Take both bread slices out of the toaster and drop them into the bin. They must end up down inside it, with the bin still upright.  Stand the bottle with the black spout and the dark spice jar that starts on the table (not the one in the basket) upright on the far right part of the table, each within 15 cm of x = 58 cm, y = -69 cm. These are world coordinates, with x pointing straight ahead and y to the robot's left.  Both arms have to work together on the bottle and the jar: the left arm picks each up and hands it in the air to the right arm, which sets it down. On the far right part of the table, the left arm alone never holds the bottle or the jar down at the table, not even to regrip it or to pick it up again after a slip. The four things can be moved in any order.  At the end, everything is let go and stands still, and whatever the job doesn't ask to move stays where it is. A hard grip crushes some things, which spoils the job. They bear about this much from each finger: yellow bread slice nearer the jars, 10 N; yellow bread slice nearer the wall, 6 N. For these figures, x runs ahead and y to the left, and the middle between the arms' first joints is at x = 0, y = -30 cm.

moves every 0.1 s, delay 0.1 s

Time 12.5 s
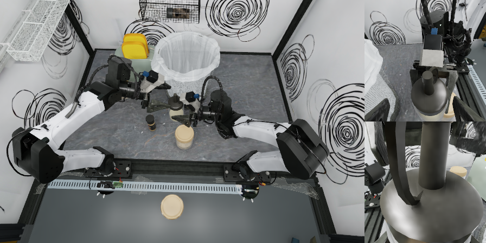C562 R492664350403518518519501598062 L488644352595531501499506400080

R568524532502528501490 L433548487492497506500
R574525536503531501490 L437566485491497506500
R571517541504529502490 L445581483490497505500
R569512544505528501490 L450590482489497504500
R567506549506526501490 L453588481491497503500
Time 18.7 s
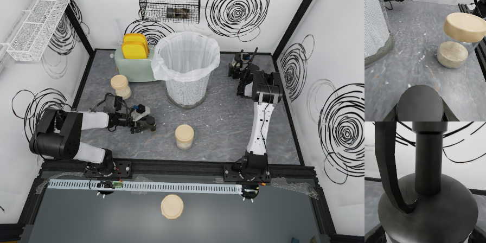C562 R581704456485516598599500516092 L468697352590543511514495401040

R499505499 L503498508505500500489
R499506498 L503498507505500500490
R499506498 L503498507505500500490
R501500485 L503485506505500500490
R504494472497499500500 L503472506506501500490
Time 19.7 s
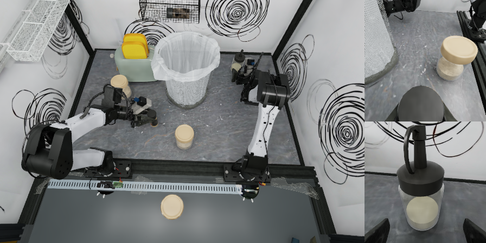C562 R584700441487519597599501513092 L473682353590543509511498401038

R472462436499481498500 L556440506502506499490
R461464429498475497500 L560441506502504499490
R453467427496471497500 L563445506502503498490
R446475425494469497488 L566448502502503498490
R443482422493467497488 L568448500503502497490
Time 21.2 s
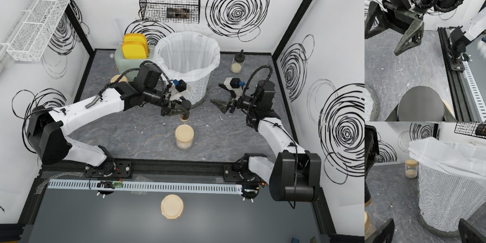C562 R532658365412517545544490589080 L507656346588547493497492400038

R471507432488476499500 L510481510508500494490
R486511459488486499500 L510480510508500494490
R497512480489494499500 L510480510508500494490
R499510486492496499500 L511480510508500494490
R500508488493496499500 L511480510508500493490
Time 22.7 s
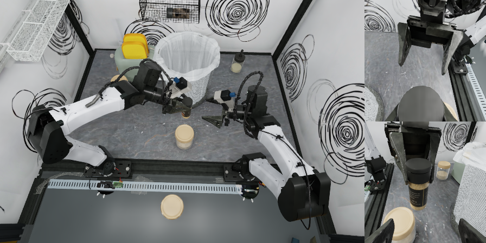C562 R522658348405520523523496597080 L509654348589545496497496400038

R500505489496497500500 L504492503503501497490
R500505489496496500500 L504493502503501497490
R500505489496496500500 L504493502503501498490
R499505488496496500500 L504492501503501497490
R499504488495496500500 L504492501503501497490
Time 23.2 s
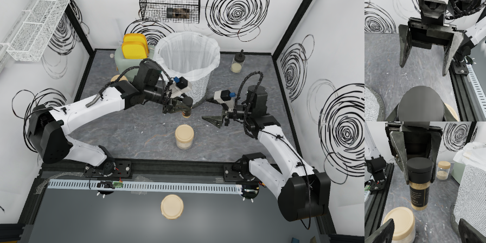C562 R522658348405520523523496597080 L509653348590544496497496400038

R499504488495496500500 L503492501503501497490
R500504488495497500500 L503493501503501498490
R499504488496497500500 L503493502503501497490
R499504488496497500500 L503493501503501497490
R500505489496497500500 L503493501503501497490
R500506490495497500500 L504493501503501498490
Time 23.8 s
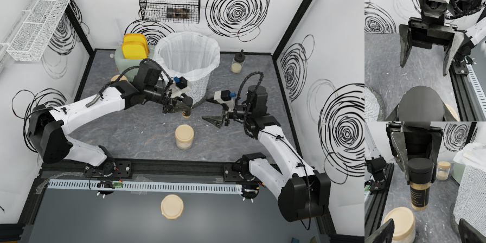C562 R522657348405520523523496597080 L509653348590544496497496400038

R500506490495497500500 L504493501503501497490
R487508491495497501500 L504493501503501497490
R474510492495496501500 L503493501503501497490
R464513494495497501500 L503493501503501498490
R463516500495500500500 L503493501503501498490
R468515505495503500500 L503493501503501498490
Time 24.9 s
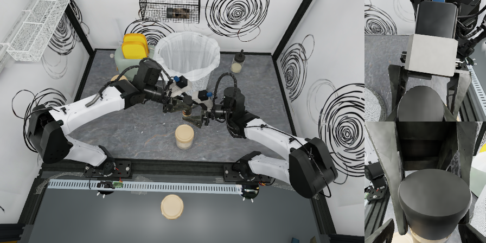C562 R502661350404519519519499598071 L509652349590543496497498400038

R500505497498501499466 L501498501
R501506495498500499487 L501498500
R501507493497499499490 L501498500
R501507493497499499491 L501498500
R501507493497499499491 L501498500
R501507493497499499490 L501498500501500499522
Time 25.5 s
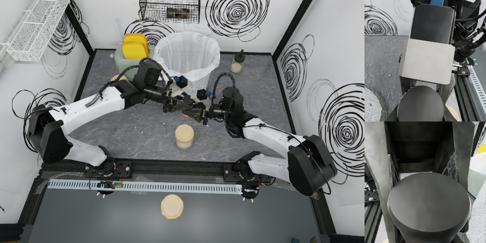C562 R501661351404519521521498598038 L509652349590543497497498400038

R501507493497499499490 L501498500501500499522
R501507493498498499490 L501499500500500499515
R501504494
R500501496 L499502498
R500500496 L499503498
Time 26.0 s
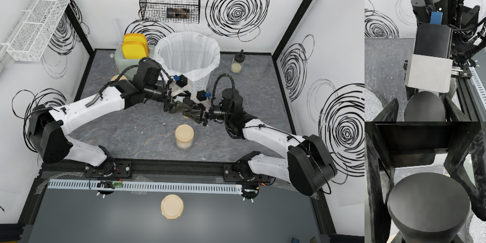C562 R502663350404520521521501598038 L510651350591541498497500400059

R500500496 L486498497
R500500496 L473492497
R500500496 L463487496
R500500496 L457483497
R520509514500508500490 L454483502498501502487
R541517532500516500490 L450486508498500503487
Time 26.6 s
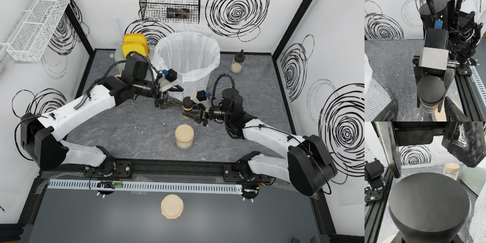C562 R502663350404520521521501598038 L501644353592540501500503400056

R558524548500524500490 L445487519498497504492
R562521553502526500490 L442488526497496504500
R559517552503525501490 L443490533497495503500
R558516552504524500490 L445496538496495503500
R557513555504524500490 L450504541495496503500
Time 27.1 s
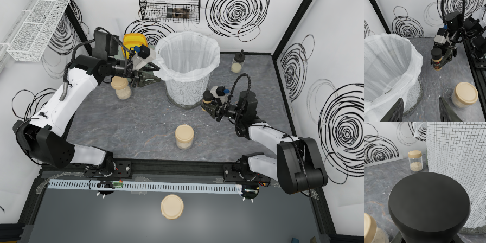C562 R526674368417523551554505584038 L479633371590540517513512402046

R556510558505524499490 L453505544495497502500
R554508564506524499490 L456508548496497501500
R555504571507526498490 L457510550496497500500
R555499577508527498490 L458514551496497499500
R557499578508528498490 L459515552497496498500
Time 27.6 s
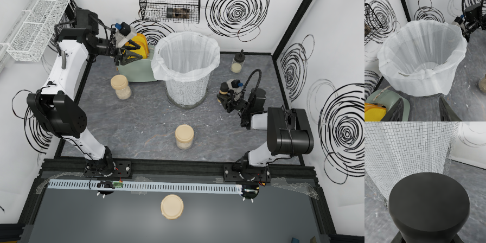C562 R548685389438527574577506563038 L460632397586543528523517404046

R558503578508529498490 L459519552497496498500
R560508577507529499490 L459521553497496497500
R558512572506529499490 L459527552496496497500
R557513568506528499490 L459533550496496496500
R548515556506524499490 L464538541494497496500
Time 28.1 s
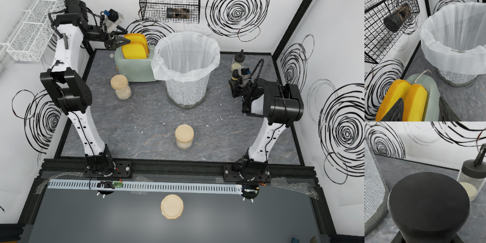C562 R567692416465526590593503536038 L443637425582543538530524408046

R542517546505521500490 L469538534494498496500
R530518528505515500490 L483528517493500496500
R522517517505510500490 L493518502493501495500
R516515510505506499490 L500510492492501495500
R513513509505504499490 L501506490493501495500
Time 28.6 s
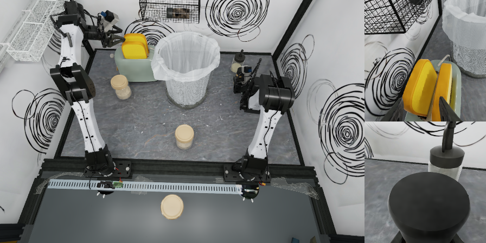C562 R577703427481527594598503519038 L434647439580543542534526409046

R511504508506504499490 L501506490493501495500
R511498508506504499490 L501506490493501495500
R510497506504503499490 L501506490493501495500
R510497506503503500490 L501506490493501495500
R509497505503503500490 L501506490493501495500
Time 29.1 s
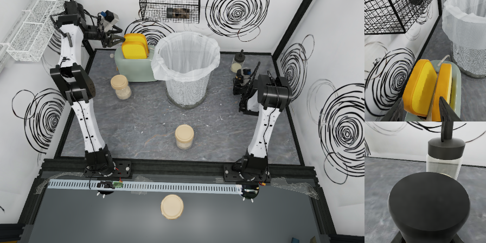C562 R578706428482525595598502518038 L434647439580543541533525409046

R510497505503503500490 L500505491494501496500
R510497505503503499490 L499501493496500497500
R509497505503503499490 L499499495498500498500
R509497505503503499490 L499499497
R509497505503503499490 L500496497
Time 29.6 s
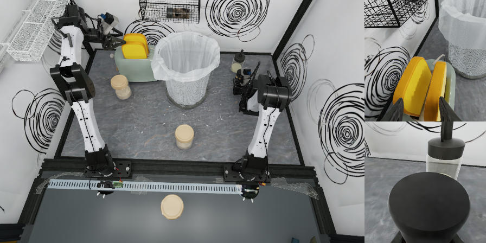C562 R578706428482525595598502518038 L434650437582542538533519408046

R510497505503503499490 L500494497
R509497505503503499490 L499495498
R509498505503503499490 L499494498
R508499504502502500490 L499494498
R507499504 L499494498
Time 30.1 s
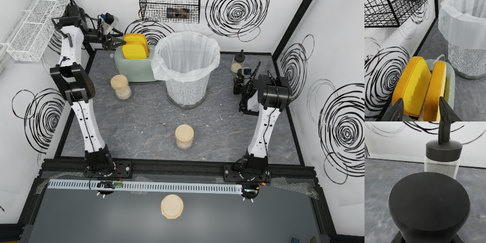C562 R578706428483524596598502518038 L435650437582542538533518408046

R507499504 L499494498
R506499504 L499494498
R506499504 L499494498
R506500503 L500494498
R506500503 L500494498
R506500503 L500494498
R506500503 L499494498
R506500503 L500494498
R506500503 L500495499
R506500503 L500495499
R505500503 L500494498
R503499502 L500494498
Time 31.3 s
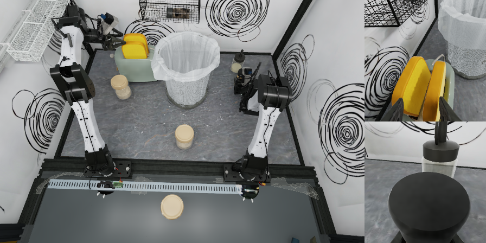C562 R579706429483523596599502517038 L434650437582542538533518407046

R501499501 L500495499
L500495499
L500495499
L500495499
L500495499
R501501501501501499509 L495496496
R501502501 L491497493500500500500
R500502501 L488498490
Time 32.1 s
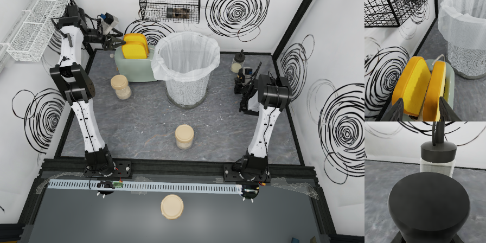C562 R580706429484522596599501516038 L434650437582542538534518408046

R500502500 L487499488
L492502491500500501500
L498505493
L504509497
L508513501
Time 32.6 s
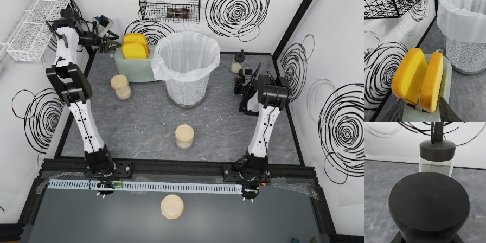C562 R580706429485522596599501515038 L430651434582542538535516408046

L510514504
L512514505
L514513506
L515513505
R499501500499499500540 L511507505502500502495
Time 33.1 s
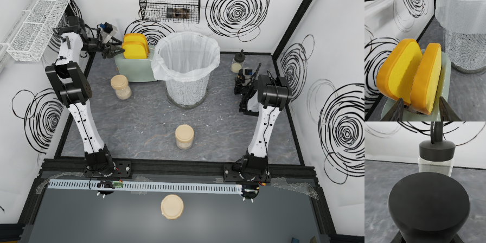C562 R580706429485522596599501515038 L432659434583542537534515407046

R499501500499499500540 L507501505502500502495
R499502500499500500525 L503497505502499502495
R499503499 L503498504501499502495
R499504498 L503498503501499502495
R500505498 L503499502501500502495
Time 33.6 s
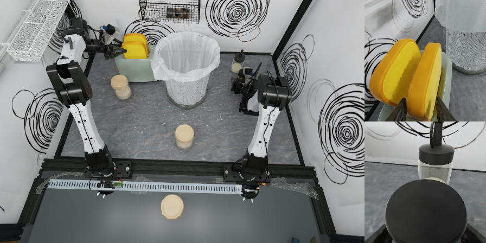C562 R580705430485520597599500515079 L433660434583541538534517407037

R500505498 L504499502500500502495
R500505498 L504499501500500502495
R500506498 L504499501500500502495
R500506498 L504499501500500502495
R499506498 L504499501500500502495
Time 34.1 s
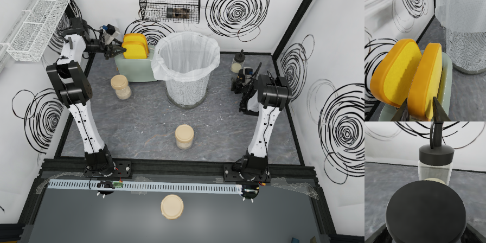C562 R580705430485520597599500515079 L433660434583541538534517407028

R499506498 L504499501500500502495
R499506498 L503499501500500502495
R500506498 L502499501500499501495
R500506498 L500498501501499501495
R500506498 L500499501501499501495
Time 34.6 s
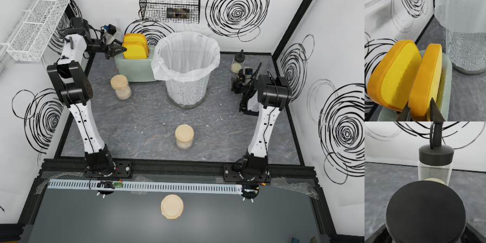C562 R581705430485520597599500515079 L434660434583542538534517407020

R500506498 L500499501501499501495
R500506498 L500500501500500501495
R500505498 L500500501500500500495
R500504498
R499503499
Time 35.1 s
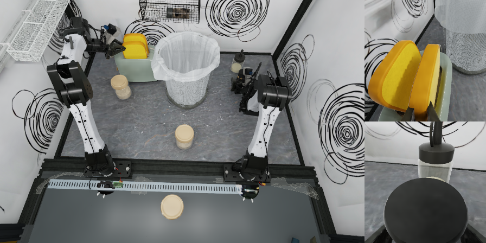C562 R580706430485521597599501515079 L434660434582542538534517407013

R499502499
R499502499
R502494486 L500485501
R504487473 L500470501
R505479462 L500458502
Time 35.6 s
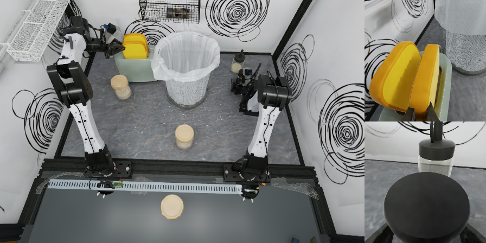C562 R580707428485524596599502515079 L434657434582542538534517408012

R508464462504499499500 L500459502
R507453463506498499500 L501467495496498499500
R505450461505497499500 L503477487490497497500
R504441455505497499500 L508468483490494495500
R503437449503497499500 L512450482493491495500
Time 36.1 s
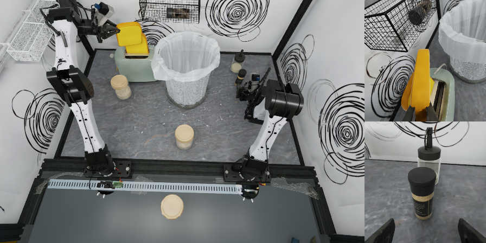C562 R584696411488524596599502512079 L435634433581540543535526410012

R500458462501496500500 L523439483496488494500
R496483478498496500500 L532426481500486495500
R494511491494496502500 L551431480501487496500
R494518493493497502500 L563443484500488497500
R495511495496497501500 L572469490497488498500
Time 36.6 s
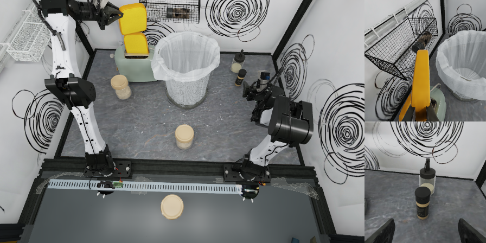C562 R585680401488519597599499513079 L449609424578537551545524414012

R495507495497497501500 L573489496494487498500
R496505496498497501500 L570507500492486499500
R496504496 L568509502495486500500
R496503496 L558515506497486501500
R497503496 L549519508498487501500
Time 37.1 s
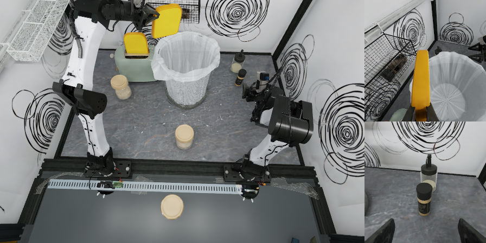C562 R585682401487521597599501514079 L484606413576542550547517414012

R497503496 L524513512500488500500
R497503496 L505502515503489499500
R497503497 L492491515505491498500
R497503497 L492488512506493498500
R498503497 L493489509505495498500
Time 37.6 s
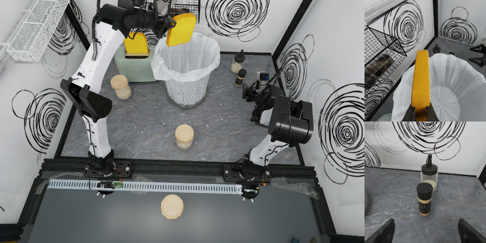C562 R585682401486521597599501514079 L495613413571546553553515416012

R498503497 L494491508505496498500
R498503497 L494492507504496499500
R498503497 L495493507504496499500
R498503497 L495493507503497499500
R498503497 L495493507503497499500
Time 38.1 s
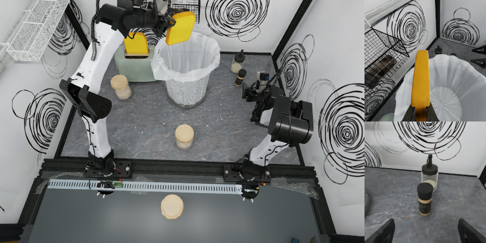C562 R585682401486521597599501514079 L494612413570545555554516417012

R498502498 L495493507503497499500
R499501499 L496494507503497499500
L496495507503497499500
L496495507503497499500
L496495507503497499500
L496495507503497499500
L496496507503497499500
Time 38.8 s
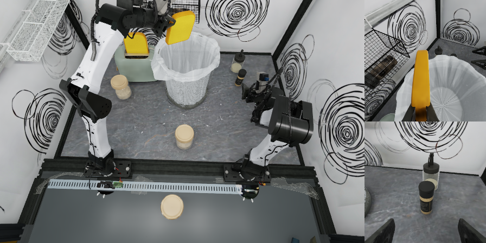C562 R584682400485522596599501515079 L494612413570545555554516417012

L496496507503498499500
L497497505
L496497504
L496498504
L496498504
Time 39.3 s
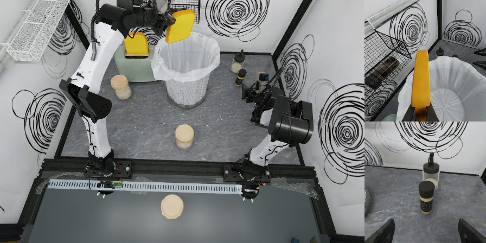C562 R584683400485522596599501516079 L494611414570544556555517418012

L496498503
L497498503
L497498503
L497498503501498499538
L497498503501499499538
L496499503501499499521
L497500503
L496500503
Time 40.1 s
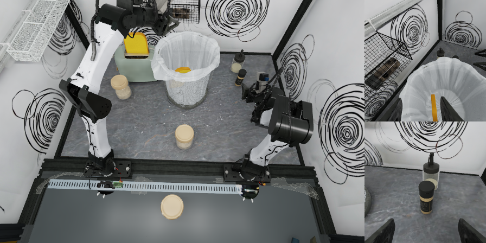C562 R584683400485522596599501516079 L494611414570543557555518418049

L497500503
L497500503
L497500503
L474504517501503493500
L451508532502506486500
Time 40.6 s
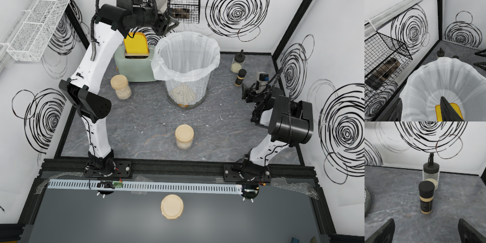C562 R584683400485522596599501515079 L494611415571542557555517418049

L431513542504509480500
L430511542507513476500
L440510533509517475500
L446508527512520474500
L449518527511520477500
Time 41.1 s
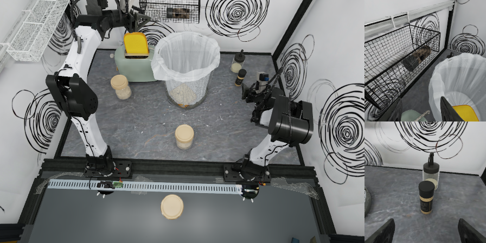C562 R584683400485522596599501515079 L464617432580524556556505417049

L449531528508519479500
L452539525505517483500
L456539520504516486500
L459542513503514490500
L461546509503512493500
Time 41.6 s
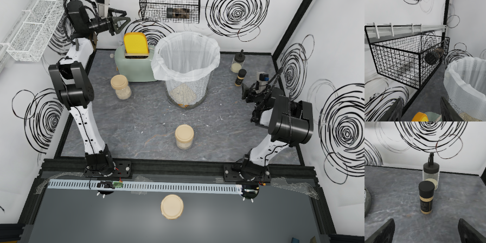C562 R584683400485522596599501515079 L442629445590498544544498410049

L465551503502509496500
L469554500502507498500
L481537496501505499500
L491521496501504500500
L498507497
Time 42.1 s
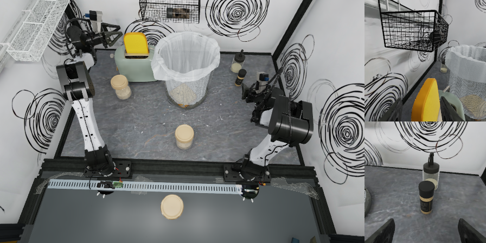C562 R584683400485522596599501515079 L430647448593493535535495406049

L499502499
L498508502
L497512504497500499500
L497513505496499499500
L497513506496499499500
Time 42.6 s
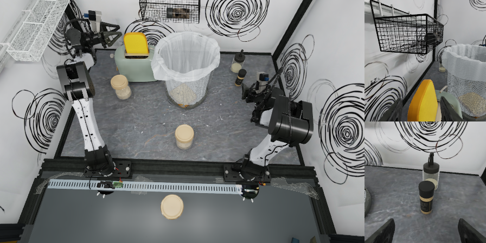C562 R584683400485522596599501515079 L430645446594492533533500406049

L497514506496499498500
L497513505496499498500
L497513505496499498500
L497513506495499498500
L497514506495499498500
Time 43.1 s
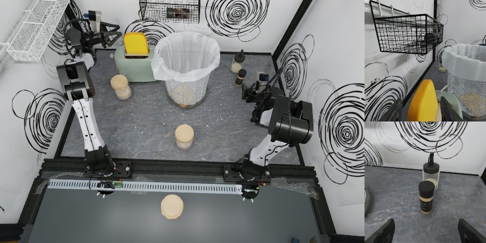C562 R584683400485522596599501515079 L430645446594492533533501406049

L497514506495499498500
L497514506495499498500
L497514506495499498500
L497514506495499498500
L497513506495499498500
L497513505496499498500
L497511504497499499500
L497508503
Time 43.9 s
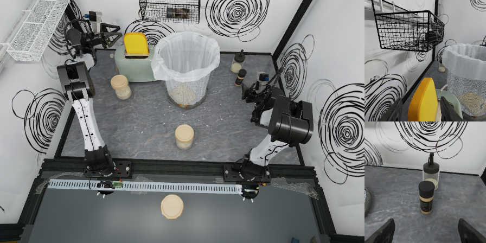C562 R584683400485522596599501515079 L430646446594493533533498406049

L498505503
L498505502
L498505502
L498504502
L498504502
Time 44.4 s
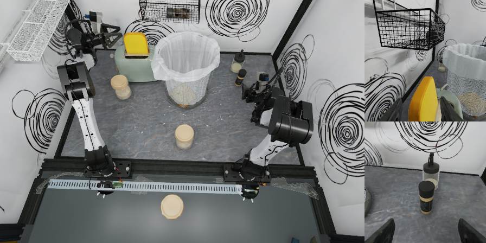C562 R584683400485522596599501515079 L430647447594493533533497406049

L498512505
L498520508
L502528510499500499500
L506530510
L511525508
L514517506
L518512505503499500500
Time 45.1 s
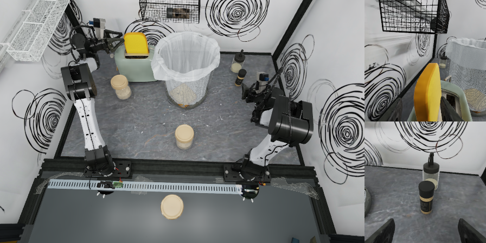C562 R584683400485522596599501515079 L430656449594493533533494406049

L519514504
L513512503500499499495
L507504503501499499495
L503499502502498499495
L501499502502498499495
